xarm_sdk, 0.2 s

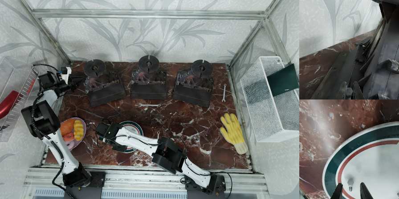R 178 121 32, -1 -1 -100, 99 -17 -1, 26. L 549 397 106, 59 -79 -16, -76 -61 21, 10. Camera 28 -32 927, 43 2 -90, 3 -100 -1
right.set_servo_cartesian([178.2, 121.1, 32.1, -179.3, 0.8, 80.4])
right.set_gripper_position(233)
left.set_servo_cartesian([549.0, 397.0, 106.3, 127.7, -74.5, -0.2])
left.set_gripper_position(88)

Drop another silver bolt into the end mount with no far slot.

right.set_servo_cartesian([177.5, 118.9, 17.9, -179.1, 1.0, 79.9])
right.set_gripper_position(237)
left.set_servo_cartesian([548.3, 395.9, 99.7, 127.7, -73.9, 0.3])
left.set_gripper_position(0)
